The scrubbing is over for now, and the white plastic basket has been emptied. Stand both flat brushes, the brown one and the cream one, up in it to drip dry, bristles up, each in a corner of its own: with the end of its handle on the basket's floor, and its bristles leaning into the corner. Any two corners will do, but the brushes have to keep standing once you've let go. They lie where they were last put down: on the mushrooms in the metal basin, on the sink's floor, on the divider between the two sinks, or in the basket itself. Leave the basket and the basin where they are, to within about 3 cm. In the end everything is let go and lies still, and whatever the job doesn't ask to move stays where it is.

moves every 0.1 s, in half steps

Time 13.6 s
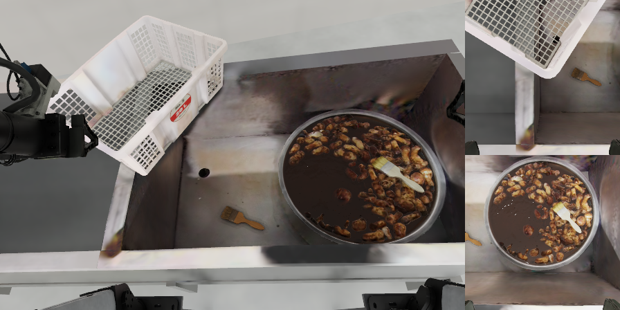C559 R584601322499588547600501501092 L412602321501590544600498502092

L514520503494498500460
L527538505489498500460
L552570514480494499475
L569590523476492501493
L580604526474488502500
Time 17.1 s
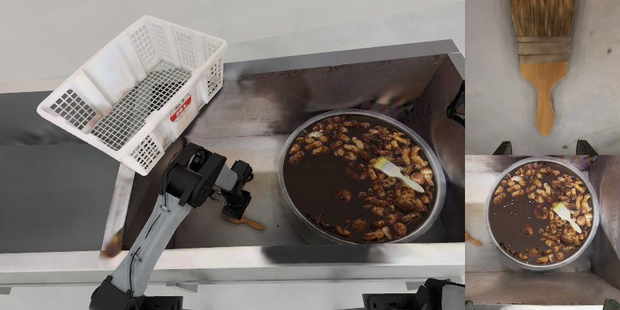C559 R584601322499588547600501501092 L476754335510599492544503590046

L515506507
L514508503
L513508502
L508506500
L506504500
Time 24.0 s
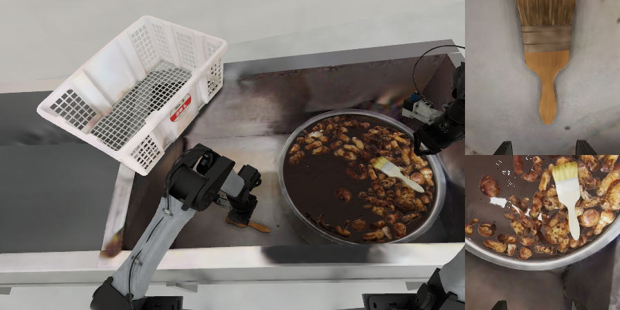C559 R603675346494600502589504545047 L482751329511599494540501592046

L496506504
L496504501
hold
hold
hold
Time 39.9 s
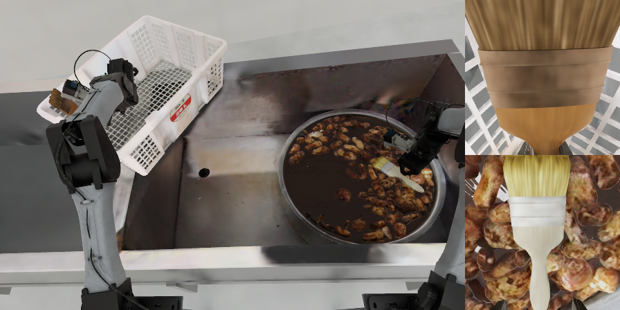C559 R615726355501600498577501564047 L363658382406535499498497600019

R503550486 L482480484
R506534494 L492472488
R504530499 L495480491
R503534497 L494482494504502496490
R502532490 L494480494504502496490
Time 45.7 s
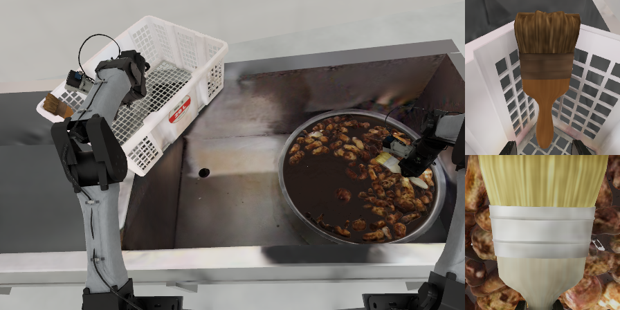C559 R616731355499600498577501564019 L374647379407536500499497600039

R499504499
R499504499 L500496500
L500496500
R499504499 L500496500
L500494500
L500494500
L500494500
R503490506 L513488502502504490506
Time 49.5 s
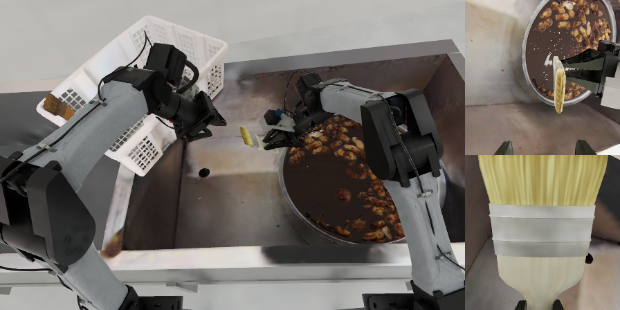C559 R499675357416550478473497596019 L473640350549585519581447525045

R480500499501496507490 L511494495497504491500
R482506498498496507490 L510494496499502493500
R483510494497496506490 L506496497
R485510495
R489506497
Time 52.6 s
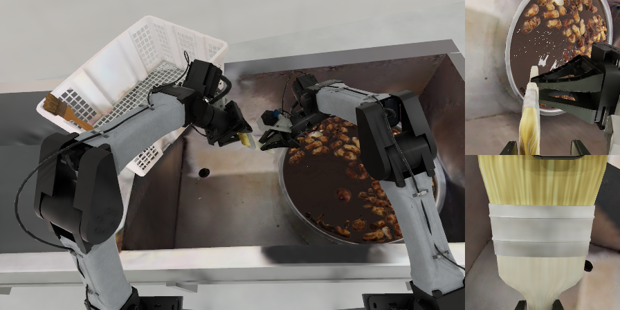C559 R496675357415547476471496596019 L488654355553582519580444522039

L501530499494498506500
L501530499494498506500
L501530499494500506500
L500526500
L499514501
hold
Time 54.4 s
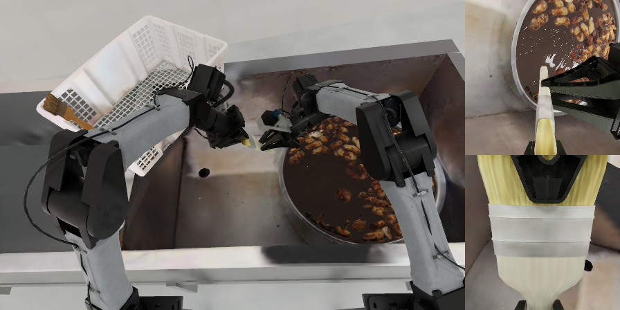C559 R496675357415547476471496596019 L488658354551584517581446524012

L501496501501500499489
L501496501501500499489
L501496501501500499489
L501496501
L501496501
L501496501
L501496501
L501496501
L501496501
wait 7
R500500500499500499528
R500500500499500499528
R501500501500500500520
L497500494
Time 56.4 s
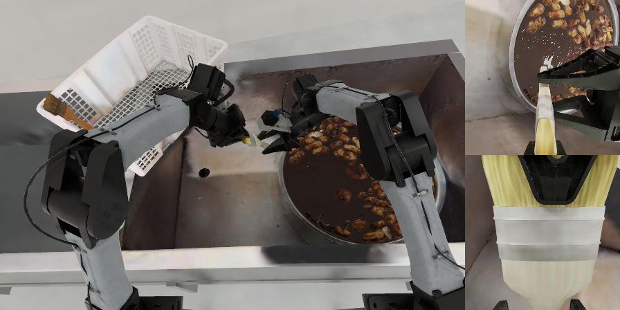C559 R496675357415547476471496596045 L489658355552584519581445523012

L497500494
L497500494
L497500494
L499500496
R506496503
R513492505
R524484511 L492488497
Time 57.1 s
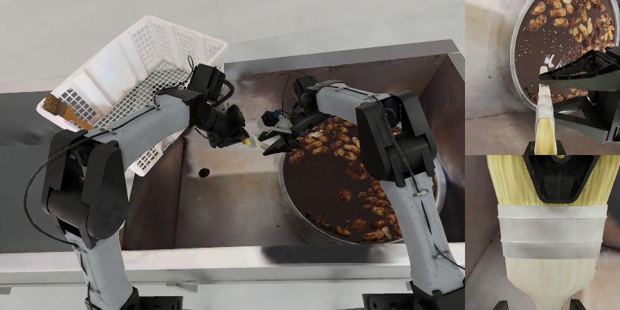C559 R497675356416547475471498596045 L488658355551584518581446523012

R536474518 L485474495
R554464534510504504500 L473452498504502502490
R565462540513506505500 L466432508513506502490
R584460545517516509500 L464426523523512503490
R595454551525526512500 L467430535528516504490
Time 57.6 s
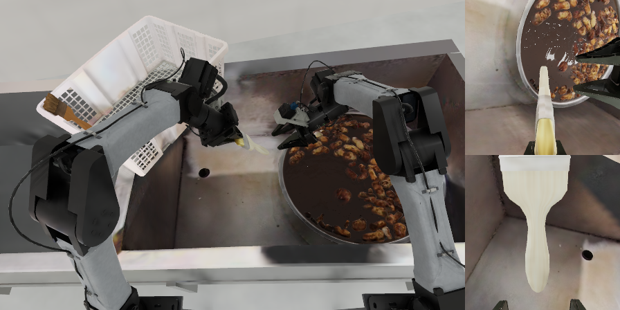C559 R509673359414547480476498597045 L484651352550585516583448520012

R590448533518532513500 L469440535528518506490
R577434520511532514500 L469450532527518511490
R549434511504526513500 L468452533527518511490
R531444506498522510500 L467450535528518512490
R517456503494514508500 L459438536534522515490
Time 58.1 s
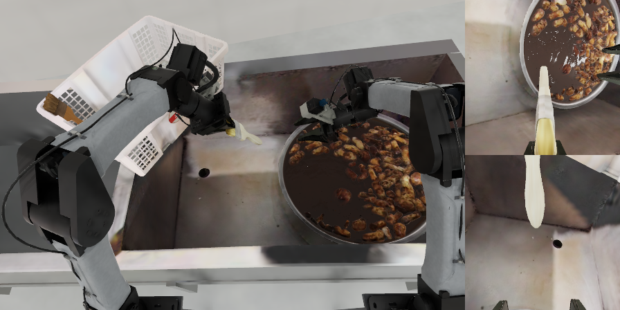C559 R522669363410544499493488599045 L480644355548586519587450504012

R510462502494508506500 L455426537538526517490
R506464503498506504500 L440396535548532521490
R504464504501504504500 L430372534555538525490
R506464503501504504500 L422354522557538526490
R504464504504504504500 L422350514559538527490
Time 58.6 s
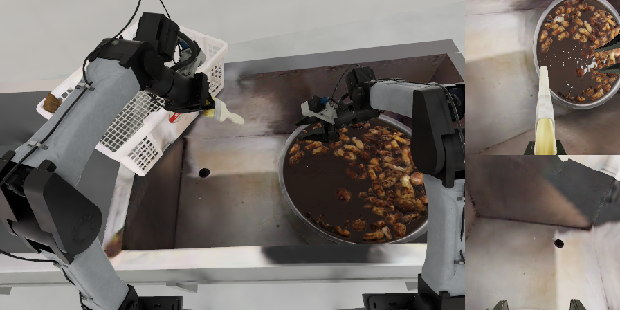C559 R523668363410544500495491599045 L469624357544585530589463475012

R504468504504502504500 L418358504556536530490
R503480503 L415366501554534534490
R501492501 L399382507554534542490
L386394517555536552490
L369420531551538565490
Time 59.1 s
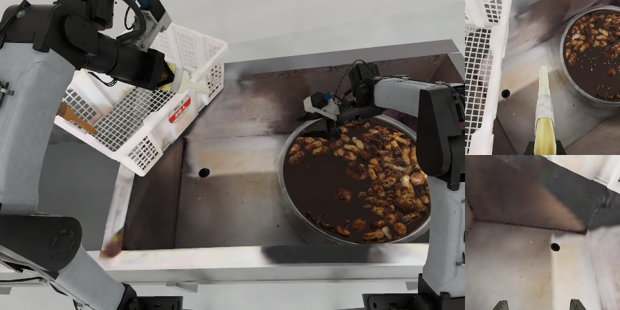C559 R523664364409542501496489599045 L452600357535581548586494449012

L360444539545540576490
L356484543530546584490
L354522547513548589490
L362570543489552587490
L366600536474554583490
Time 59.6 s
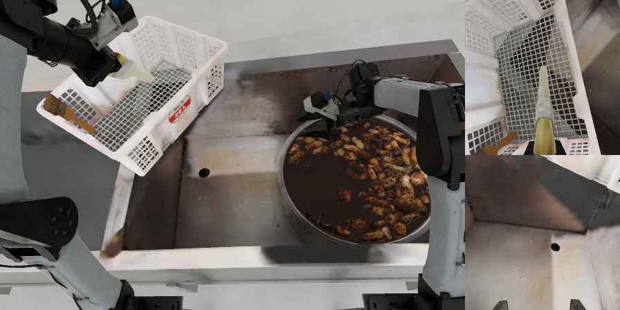C559 R523664364409542501496489599045 L426597361511585552561536429012

L379616518463556568490
L390622500456556558490
L417614482458548543490
L440610472460540530490
L461602462463528519490
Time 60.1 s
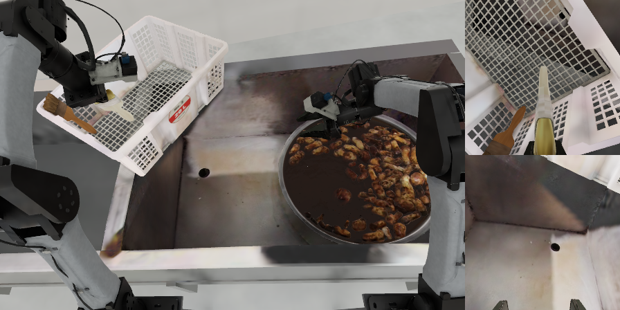C559 R523664364409542501496489599045 L410617358498596527526527407012

L473582463473520512490
L480556470483510508490
L484532471491506505490
L483510483
L482504490
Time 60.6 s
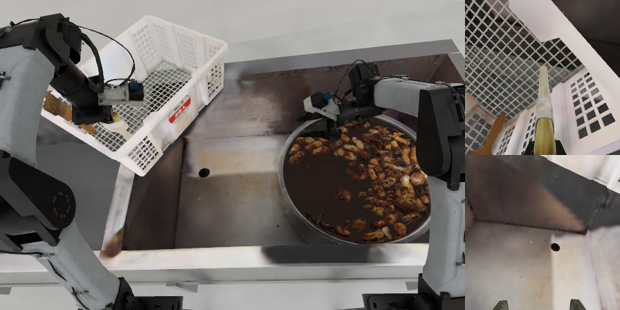C559 R523664364409542501496489599045 L410626353497599517519517403012

L483504497
L483506497
L484508498
L484508498
L487506498
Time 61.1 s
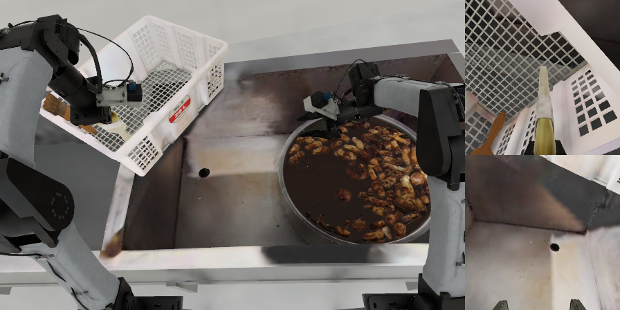C559 R523664364409542501496489599045 L408627352497599517519517403012

L492502497
L496500498
hold
hold
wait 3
L503506494
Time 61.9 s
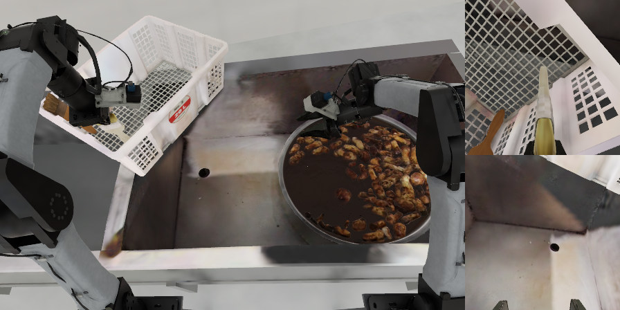C559 R523664364409542501496489599045 L408627352495598517519517403012

L504514490
L509526483
L512532481
L513532479
L513526482
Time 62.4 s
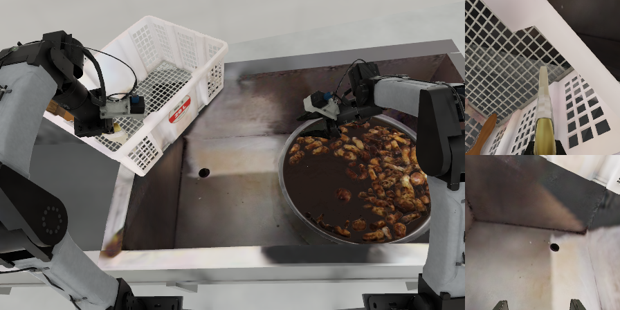C559 R523664364409542501496489599045 L408633349495598517519518403012

L512520486
L510518490499500501490
L510516493
L511516495
L514516495
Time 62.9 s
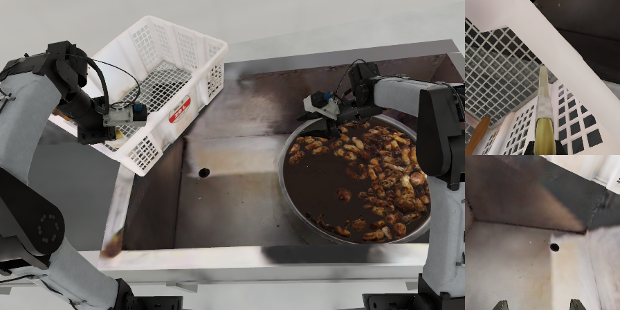C559 R523664364409542501496489599045 L408636347495598517519517403012

L514510498
L514508498
L513508499
L513508499
L511504500
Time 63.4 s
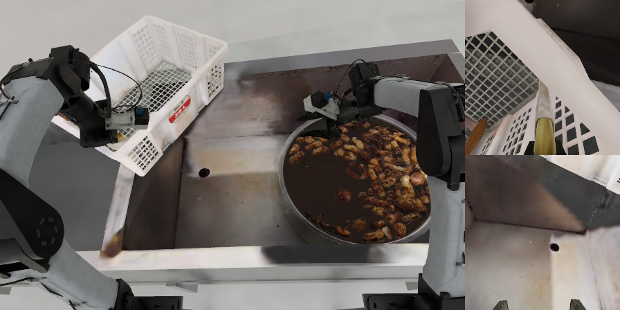C559 R523664364409542501496489599045 L408638346495598517518517403012

L513502502
L511502503
L511502503
L510502502
L504502502
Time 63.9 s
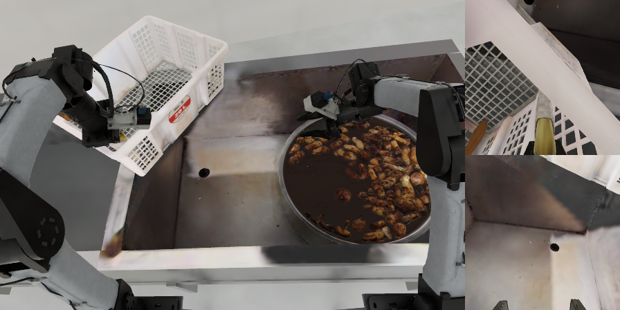C559 R523664364409542501496489599045 L410638346495598517518517403012

hold
hold
hold
L501506499501500501490
L502510496
L502510493
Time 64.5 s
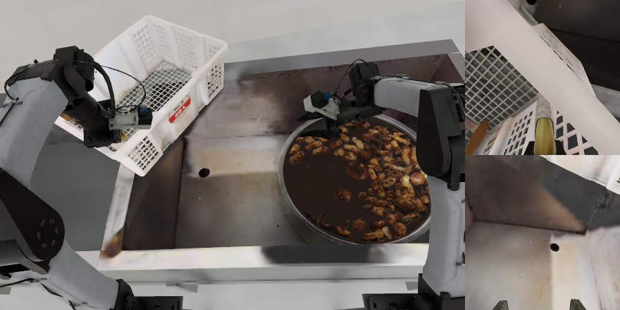C559 R523664364409542501496489599045 L410639346494598518519519404012

L502506493
L502506493
L500506494
L500506494
L500506494
L500506494
L500506494
L502506496
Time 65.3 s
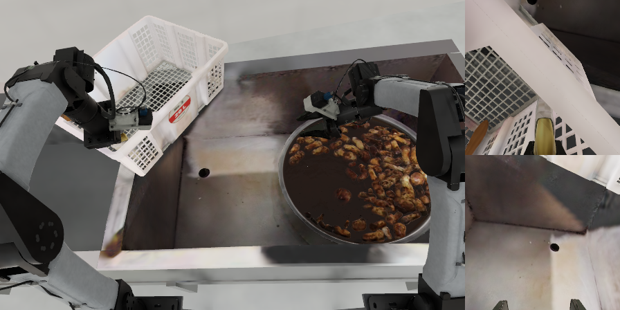C559 R523664364409542501496489599045 L410639346494598518519519404012

L502506496
L500506497
L500504497
L500504497
L500504497
L500504497
L500504500
L500504500
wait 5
L500502500500500500514
L500498500500500500512
L500498500500500500509
L500492506
L501484504
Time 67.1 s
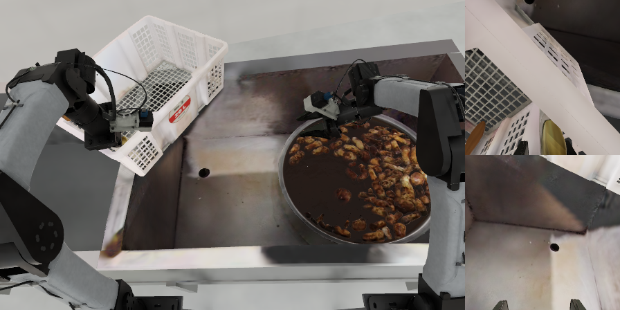C559 R523664364409542501496489599045 L410639345494598517519518403023

L500474503
L503456500
L504438499
L503416503508500500500
L500396511514500500500
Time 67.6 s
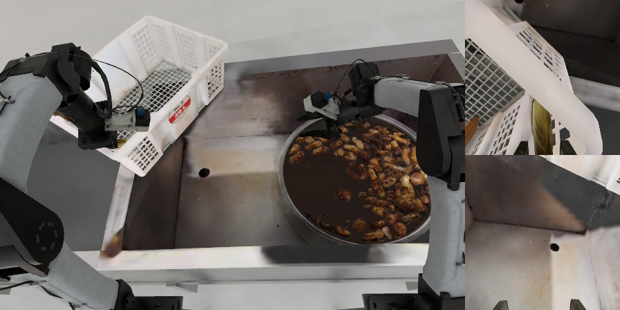C559 R523664364409542501496489599045 L411633341494599512518513403023

L486392538523506503500
L474402557525510503500
L469430557523510503500
L468452547518510502500
L477464531514508500500
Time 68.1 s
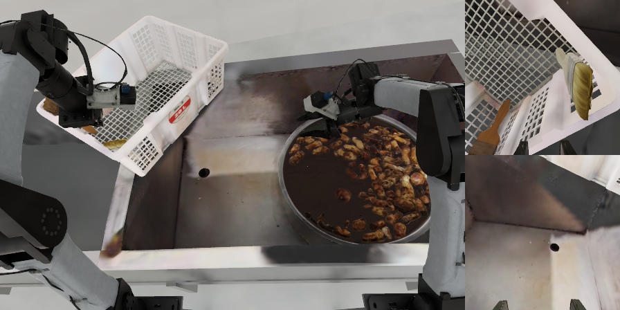C559 R523664364409542501496489599045 L407621348493597521514522404023

L487470521510506499500
L495472515510504499500
L495474515510504499500
L495476513510502499500
L495476513510502499500
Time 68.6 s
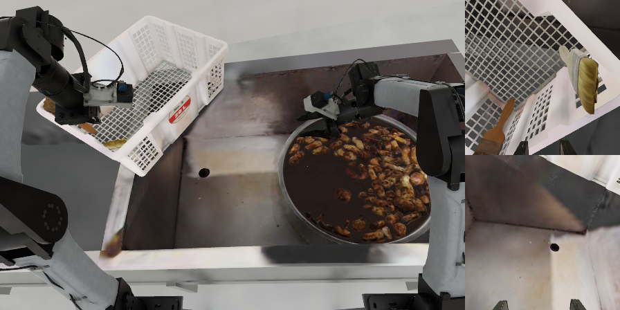C559 R523664364409542501496489599045 L406619349493597522512523403023

L496480510507500499500
L497486506
L498494504
hold
hold
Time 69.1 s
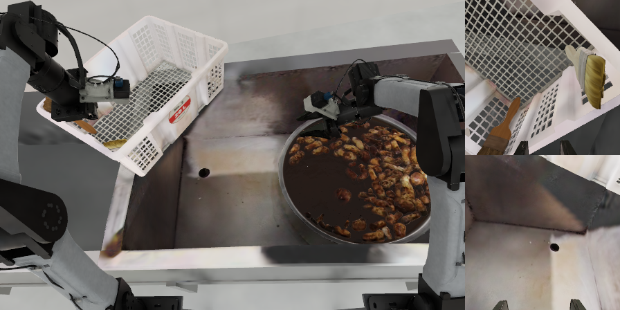C559 R523664364409542501496489599045 L406617350494597525512526404023

hold
hold
hold
hold
hold
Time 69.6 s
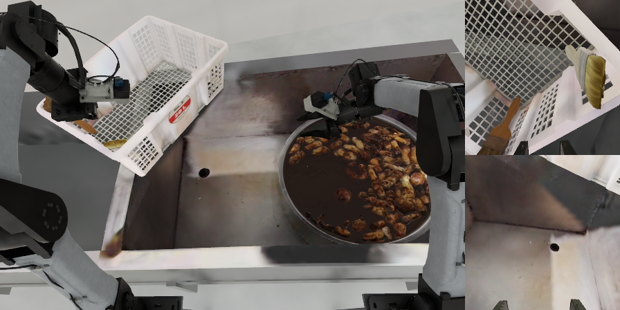C559 R523664364409542501496489599045 L406617350494597525512526404023

hold
hold
hold
hold
hold
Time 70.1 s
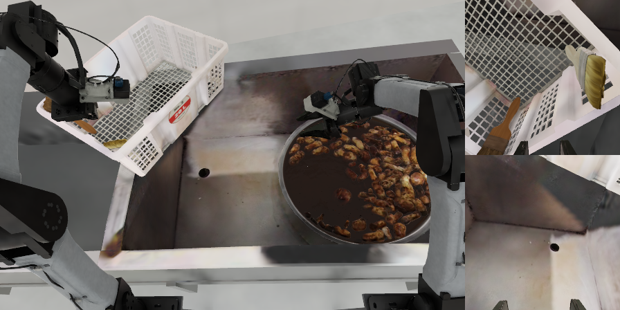C559 R523664364409542501496489599045 L406617350494597525512525404023

hold
hold
hold
hold
hold
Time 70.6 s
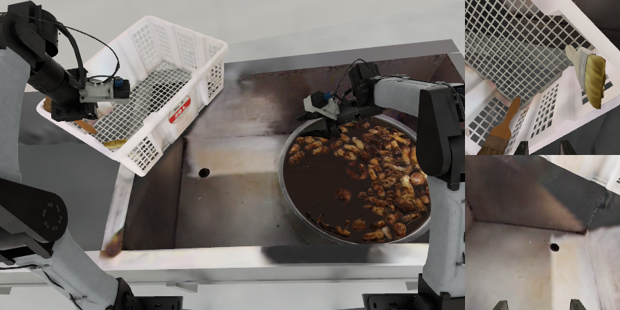C559 R523664364409542501496489599045 L406617350494597525512525404023

done
